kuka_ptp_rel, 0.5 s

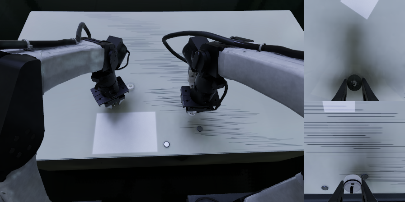R joints 15 101 68 -58 1 15, 292 -153 61, -2 -1 -100, 0 -100 1, 26. L joints -20 118 80 -53 1 -49, 347 105 14, -2 0 -100, 49 -87 -1, 23. Camera 64 0 561, 47 -4 -88, -5 -100 3

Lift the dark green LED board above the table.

R: PTP_REL {A1 8.68, A2 7.96, A3 10.46, A4 -2.38, A5 -0.04, A6 8.59}
R: GRIP(21.5)
L: PTP_REL {A1 1.46, A2 -6.49, A3 7.55, A4 -13.76, A5 -0.16, A6 4.80}
L: GRIP(17.5)
